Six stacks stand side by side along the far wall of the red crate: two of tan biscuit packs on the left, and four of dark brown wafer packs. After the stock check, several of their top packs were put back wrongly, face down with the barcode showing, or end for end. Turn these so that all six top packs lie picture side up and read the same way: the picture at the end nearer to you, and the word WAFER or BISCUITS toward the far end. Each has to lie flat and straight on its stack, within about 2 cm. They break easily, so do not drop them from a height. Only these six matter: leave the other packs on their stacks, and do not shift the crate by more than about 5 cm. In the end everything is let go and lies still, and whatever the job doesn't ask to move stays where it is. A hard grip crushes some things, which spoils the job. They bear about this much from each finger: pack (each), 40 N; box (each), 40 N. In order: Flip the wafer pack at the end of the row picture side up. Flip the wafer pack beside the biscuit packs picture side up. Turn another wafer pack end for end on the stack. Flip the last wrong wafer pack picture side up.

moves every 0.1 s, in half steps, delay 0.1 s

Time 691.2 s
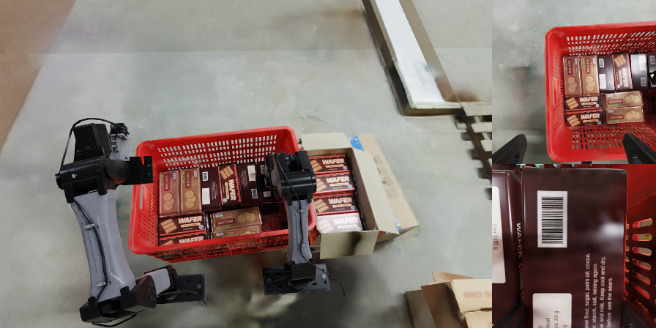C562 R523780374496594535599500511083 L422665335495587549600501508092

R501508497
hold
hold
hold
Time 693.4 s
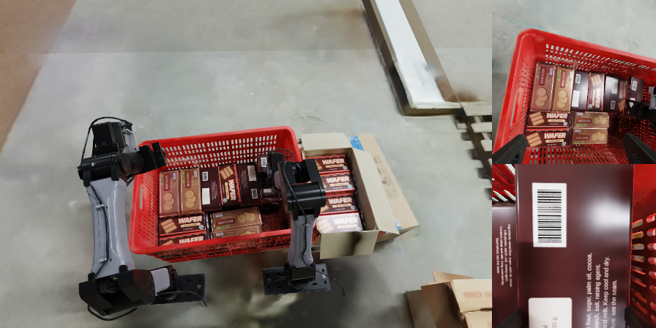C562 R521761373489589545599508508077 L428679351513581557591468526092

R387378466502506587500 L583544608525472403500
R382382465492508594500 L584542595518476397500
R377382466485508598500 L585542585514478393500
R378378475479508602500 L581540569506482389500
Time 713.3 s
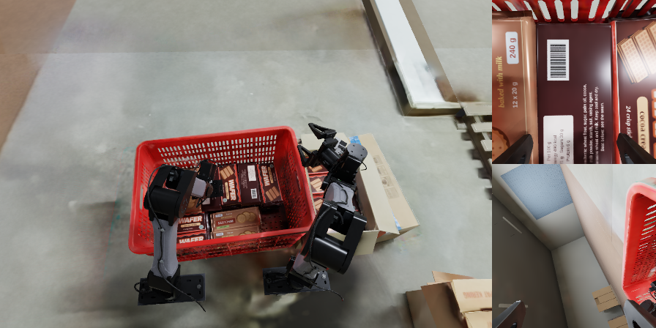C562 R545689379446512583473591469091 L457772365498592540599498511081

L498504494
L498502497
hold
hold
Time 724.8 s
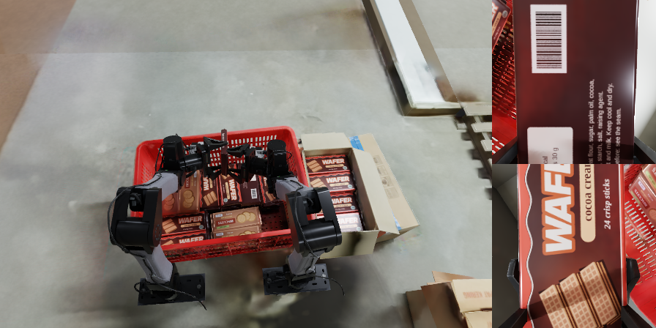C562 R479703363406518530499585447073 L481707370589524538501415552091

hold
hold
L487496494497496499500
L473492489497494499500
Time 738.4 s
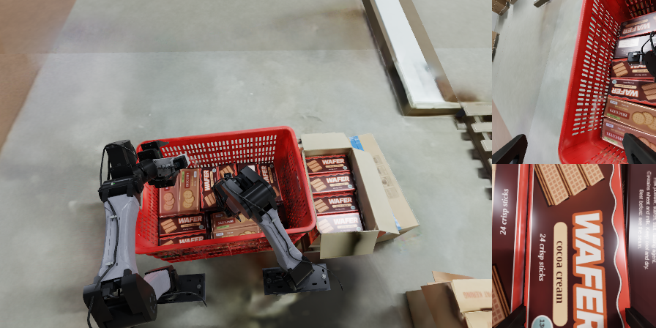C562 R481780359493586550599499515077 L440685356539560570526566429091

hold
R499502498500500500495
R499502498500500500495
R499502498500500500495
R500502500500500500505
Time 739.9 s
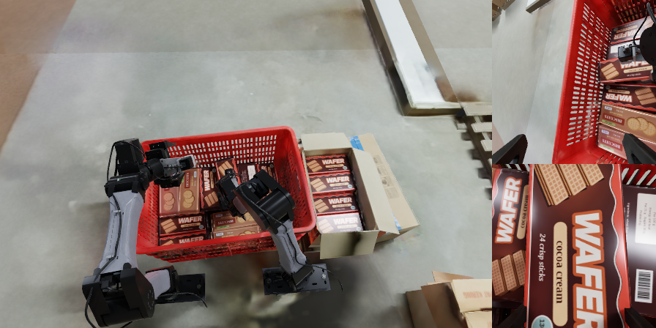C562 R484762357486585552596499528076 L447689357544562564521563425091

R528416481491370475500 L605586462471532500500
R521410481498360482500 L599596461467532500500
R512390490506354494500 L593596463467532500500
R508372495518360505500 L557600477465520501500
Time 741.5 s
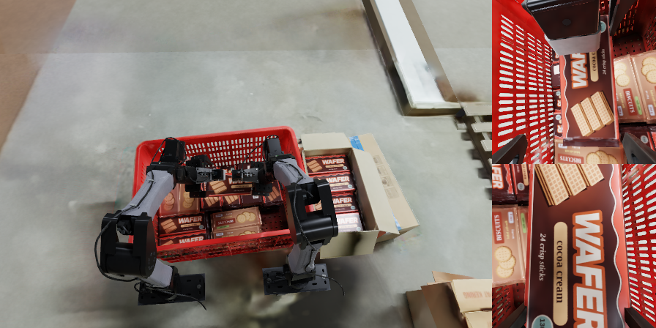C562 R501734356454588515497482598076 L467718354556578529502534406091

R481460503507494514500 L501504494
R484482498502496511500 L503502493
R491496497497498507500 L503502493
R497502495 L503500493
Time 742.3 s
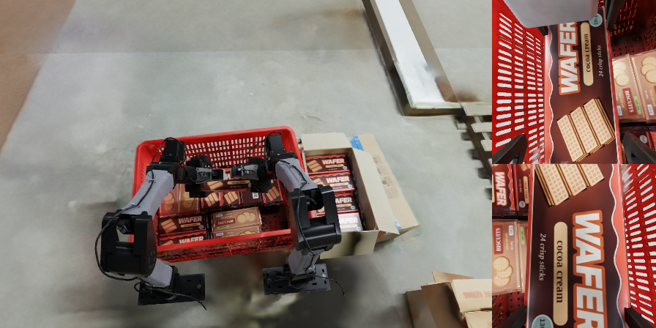C562 R498727356447583517496477597076 L467719354556578529502534406091

R502506499 L502498496
R502506499
R502506499
R502506499
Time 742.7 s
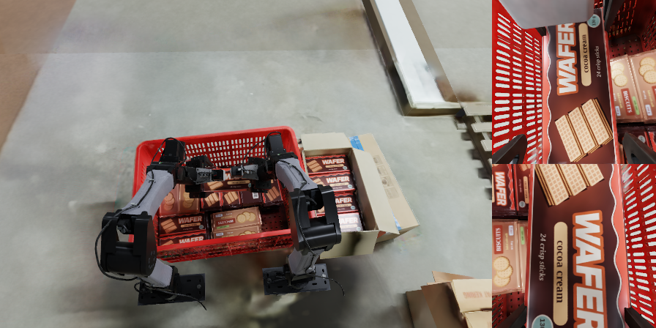C562 R498727356447583517496477597076 L467719353556578528502533406091

R502506499
R502506499 L496510501497498499500
R501506497 L491522501493498500500
R502506499 L486538504487496502500
R503506498 L483550507484494501500
R502506499 L485546510485496503500
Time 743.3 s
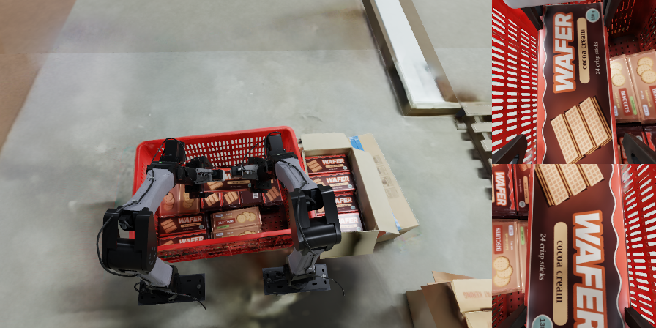C562 R498727356447583517496477597076 L466722353556579525503529404091

R502506499 L485540510488496500500
R502504499 L489522509494498502500
R502506499 L493512504
R502504499 L497504502498500501495
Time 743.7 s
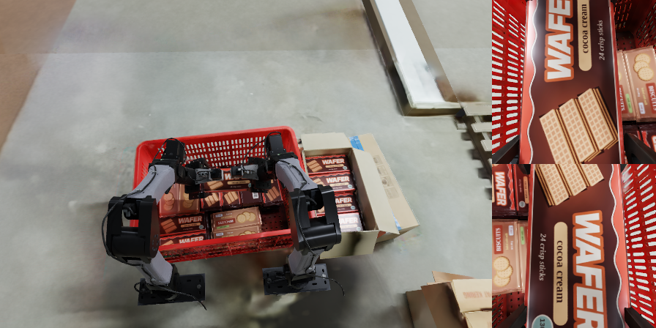C562 R498727356447583517496477597076 L465728354555581521505522403091

R502504499 L497504502500500500495
R502504499 L497506502498500501490
R502504499 L497508499498500501490
L497506499498500501490
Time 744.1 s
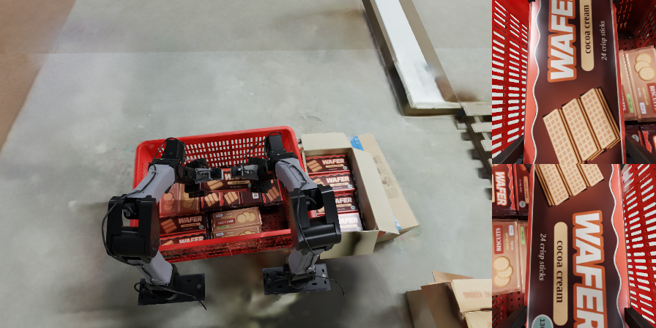C562 R498728356447583517496478597076 L465728355555581521504523403082

L497504499498500501490
L497502499500498500490
L497502499500498500495
L497502499500498500495
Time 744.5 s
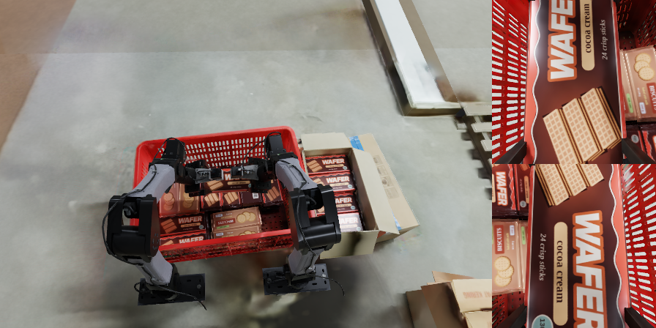C562 R498728356447583516496478598076 L465728355555581521504522403076

L497502499500498500495
L497502499500498500505
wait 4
L498502497
L498502497
hold
hold
hold
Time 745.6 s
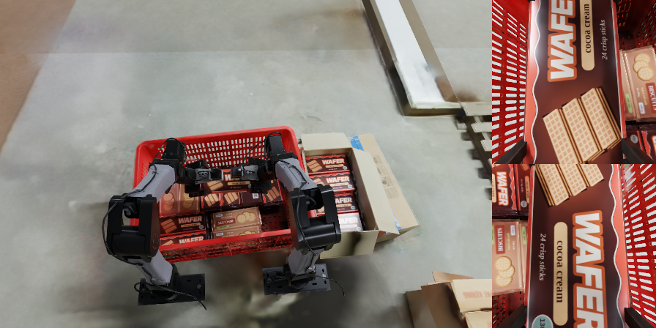C562 R498728356447583516496479598076 L465728354555581521504522403076

hold
R501498502502500499517
R501498502502500499517
R501498502502500499511
L508496502
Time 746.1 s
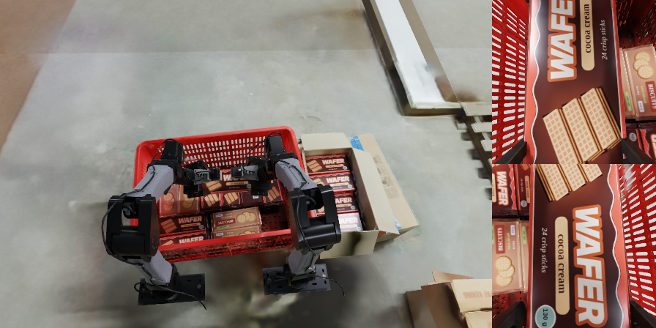C562 R498728356447583516496479598091 L463729354555581521506521402076

L510494501
L508494502
R506486498506502501500 L508494502
R514476496508504502500 L507494503
R534444490518512502500 L509506503497496502500
R550408489529520505500 L512516507493488504500
R545412506504550499500 L519544507485466510500
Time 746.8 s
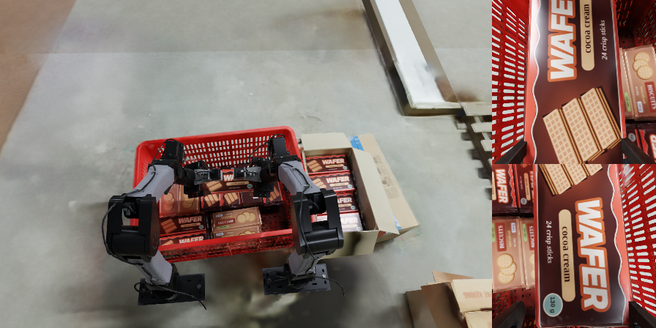C562 R502726354448583520500476597091 L464729354554582520507520402076

R533434524472578497500 L524572508477446513500
R512476537439600495500 L531598504473418513500
R504498543425612494500 L533608502474396512500
R499512539421622492500 L529598512487376506500
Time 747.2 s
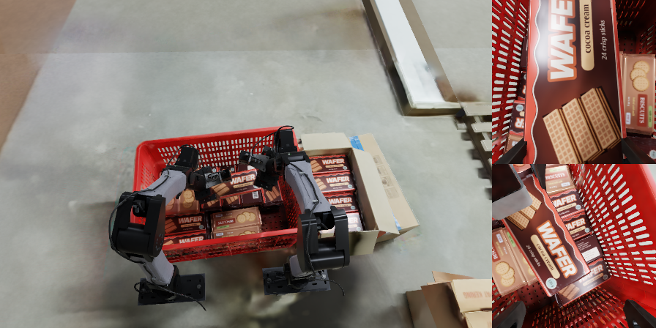C562 R507714360458585531534483592091 L470739351544587520528508404076

R503516534420630488500 L524580525501362502500
R507508529430634484500 L516556547517352489500
R510504522439636480500 L513538561530346480500
R514500507452622479500 L508528574541348471500
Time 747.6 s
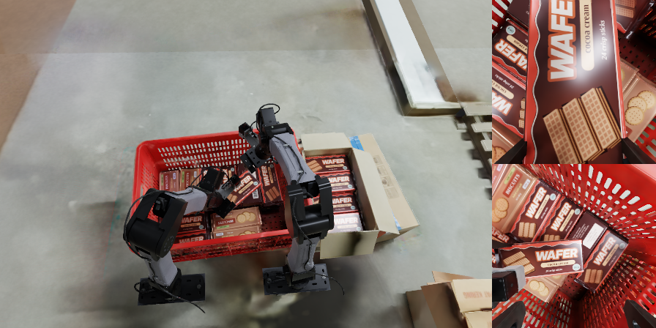C562 R505715371476595520581508558091 L477754345525592531575502434076

R517500496461608478500 L505524580549352465500
R517500486471580481500 L498534580546378472500
R513500484479558483500 L492544575540404481500
R511504483484536487500 L487534564531436489500
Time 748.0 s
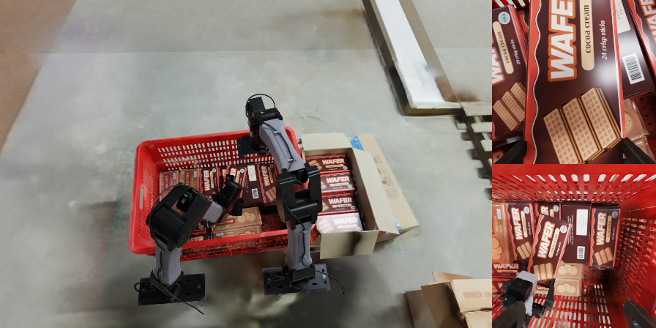C562 R506714374490599513599508511091 L480764348507587549599498489076

R506504484490520488500 L493516562527460494500
R504504488492508491500 L502490561528476496500
R501504490493502490500 L505480554526484500500
R501502490495500492500 L499480546523488502500
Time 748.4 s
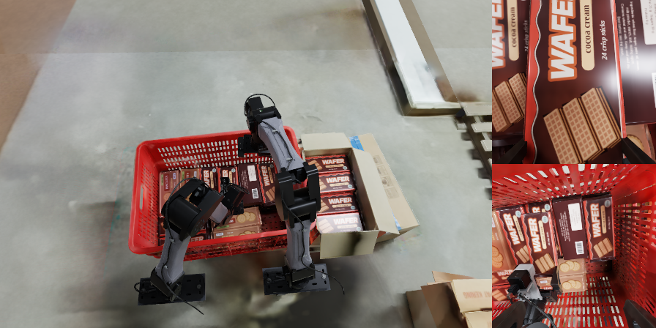C562 R507714373494599510600506499091 L479770351501585552600495507076

R500502493495498492500 L498484540521490503500
R498502494496498493500 L496484538519492504500
R501502497 L495484537519494504500
R502502496 L498486533518494505500
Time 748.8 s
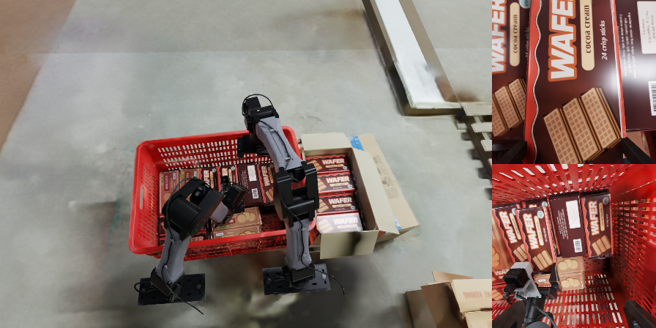C562 R506715372497600508600503499091 L479770352500584555599494509076

L497488524515496505500
L497492517509498503500
L497496507
hold
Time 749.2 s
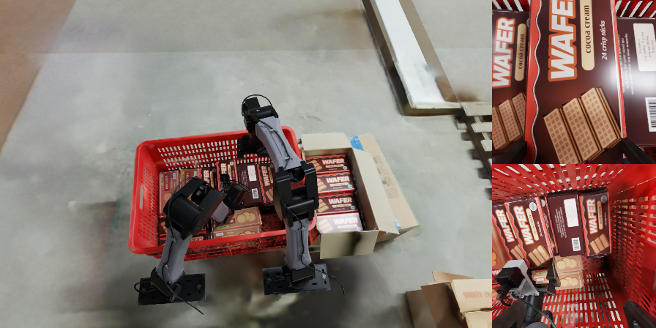C562 R507715372498600508600502499091 L479768356498580560599494511076

hold
L498502497
L498502497
L499504496
L499504496
L498502497
L499502496
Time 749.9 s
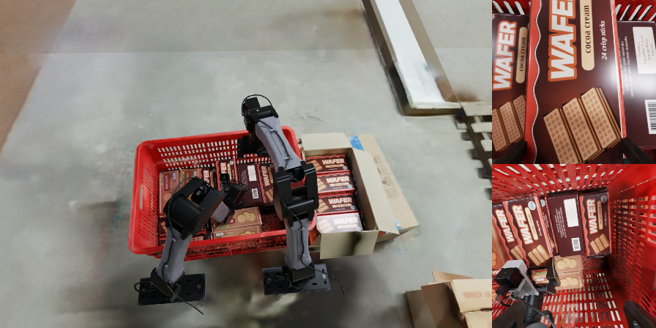C562 R507715372498600508600502499091 L479768356497579561599494512076

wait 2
L502508503498500501500
L505512511501500502500
L505528511498500504500
L505536511498500504500
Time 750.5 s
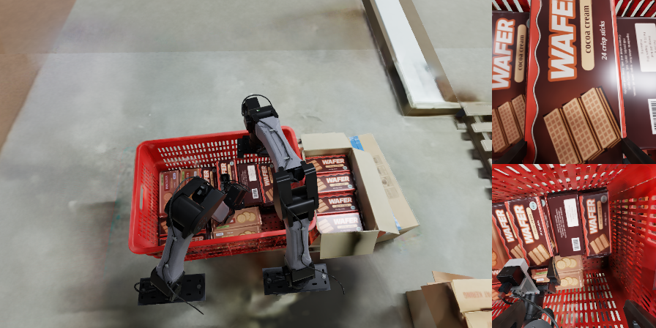C562 R507715372498600508600502499091 L479770356497580560599496511076

L505534511498498504500
L504530509498498504500
L505526511
L504524509499498503500
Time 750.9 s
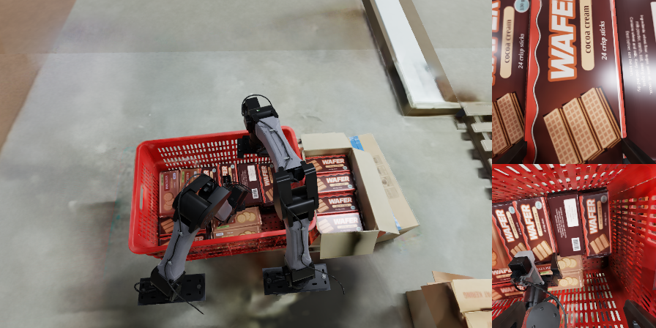C562 R507715372498600508600502499091 L479776357495582557599498511076

L502524506
L502520506499498503500
L502514506
L501508504
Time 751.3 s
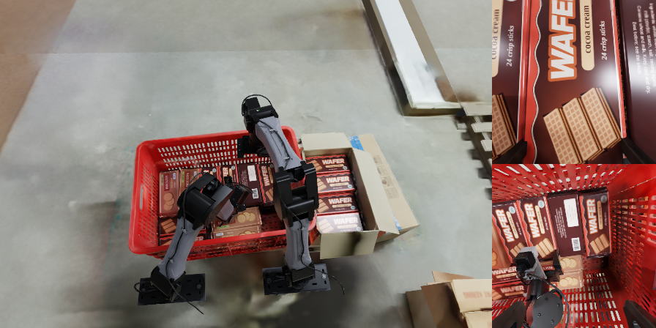C562 R507715372498600508600502499091 L479780357494582557599500511076

L500506500498500501514
L499506498
L499506498
L496508493497500502491
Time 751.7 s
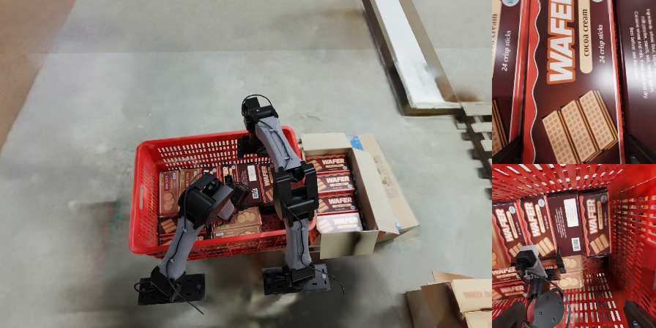C562 R507715372498600508600502499091 L480779359494581558599499511089

L496508493497500502495
L496508493497500502494
L497506495
L497504495
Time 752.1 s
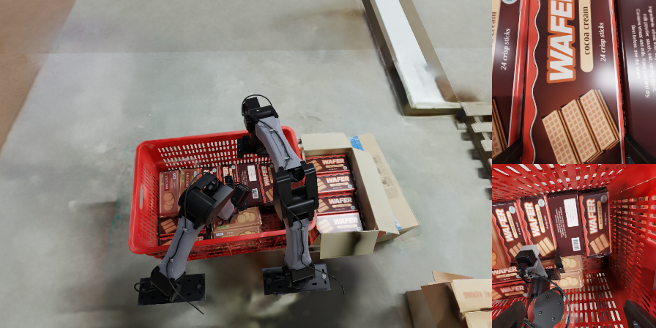C562 R507715372498600508600502499091 L480780358494582558599499511081

L498502497
L498502497
L498502497
L502492496500500500500
L505482497502500499500
L505460497505500497500
L505440497508500495500
L503432498510500493500
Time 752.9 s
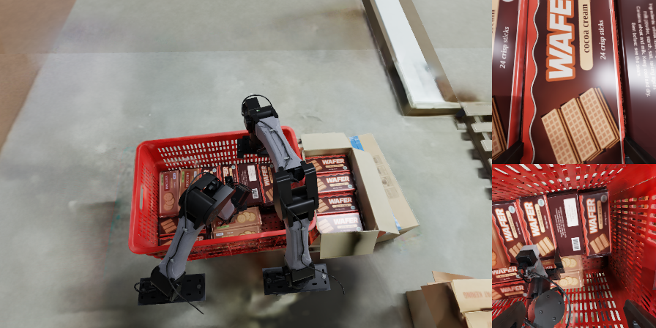C562 R507715372498600507600502499091 L480780358494582557599500511080

L504434502510500493500
L503456501508500495500
L499472496
L498478494
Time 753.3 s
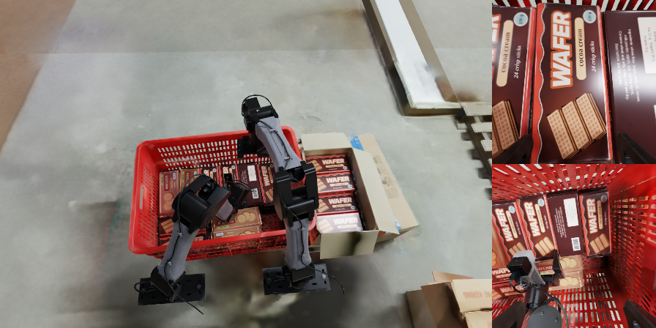C562 R507715372498600507600502499091 L480773358496580560599497511080

L502476499
L503476501
L503476501
L504478502
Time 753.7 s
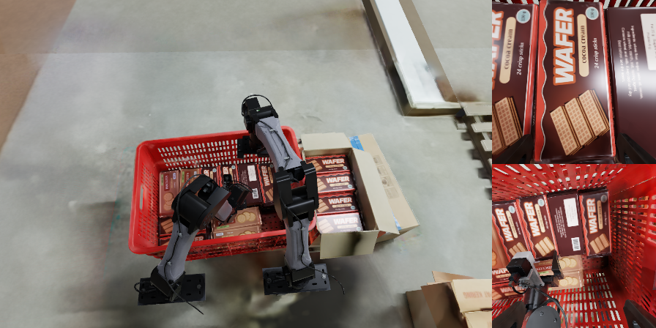C562 R507715372498600507600502499091 L480773358496580560599497511080

L505484504
L503492501
hold
hold
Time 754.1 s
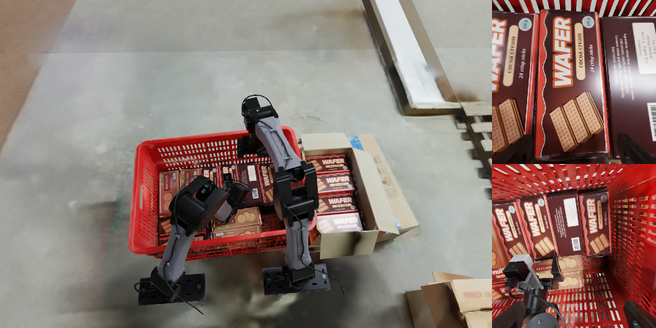C562 R507715372498600507600502499091 L480771358497579561599496510080

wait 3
L501496509495496492500
L499496513488494486500
L496474527476488470500
L495456539462482453500
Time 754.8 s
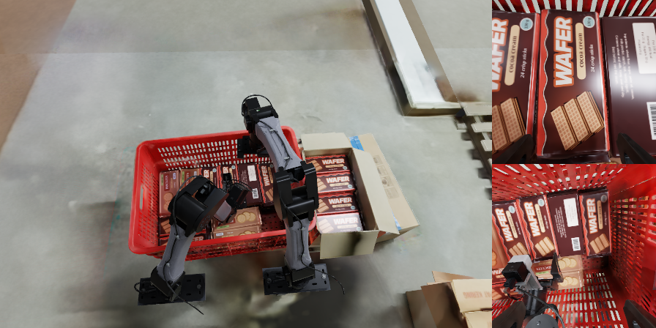C562 R507715372498600507600502499091 L480770358497580560599495511080

R500498500500500500495 L490418547457478438512
R500500500500500500495 L490396535450476428512
R500498500500500500491 L485390503442478423507
R499500503501500502494 L485392481437478419500
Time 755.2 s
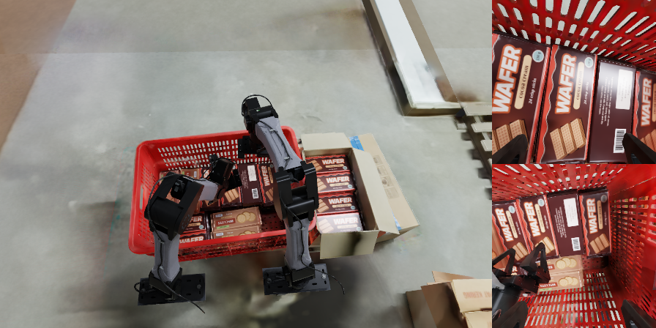C562 R507715372498600507600502499086 L475754370512585552592471526091

R496514505 L484398458430478415500
R496530508500498500500 L485398445426478412500
R490574511497496499500 L489396440422476407500
R484612515500492500500 L493390438422474403500
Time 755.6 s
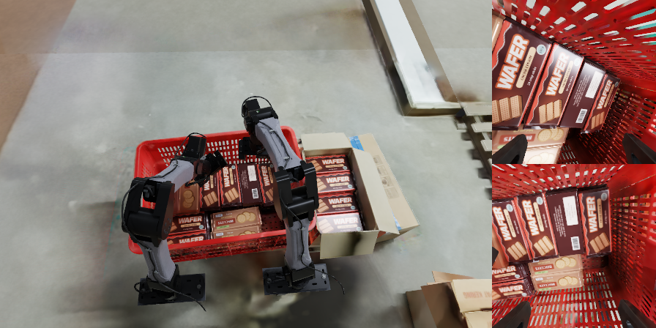C562 R507717371498600507600502499082 L468737372537586535571449548091

R478664510500488500500 L494382439422470400500
R476696506500486500500 L494374444424468399500
R471698510506484501500 L494368454430468400500
R469688518512484504500 L492366462436468403500
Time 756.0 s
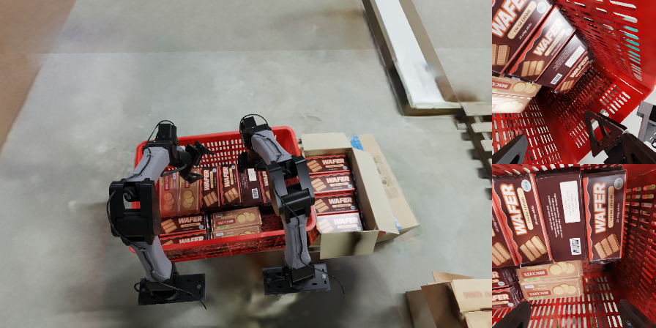C562 R506740367500600501600500504082 L461720368564573522539444573091

R471658529513486506500 L494380468445472412500
R476634533512490504500 L494392473451476422500
R481594534509494503500 L500414478461484437500
R488568525504496502500 L505430485469488449500
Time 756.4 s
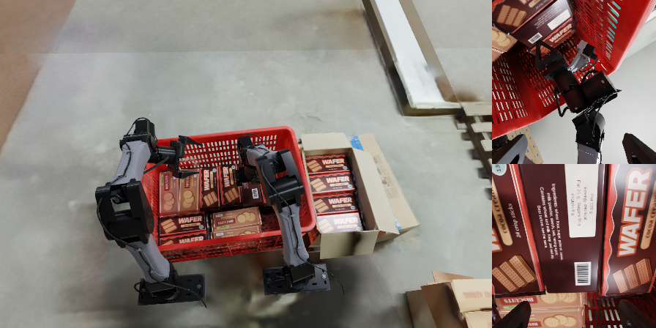C562 R503764368500600502600500509082 L457704366581554521511450586091

R492540517 L507454488476492460500
R493524514 L507470493479494468500
R493514514 L504476495484494472500
R493512514 L503478498485494474500
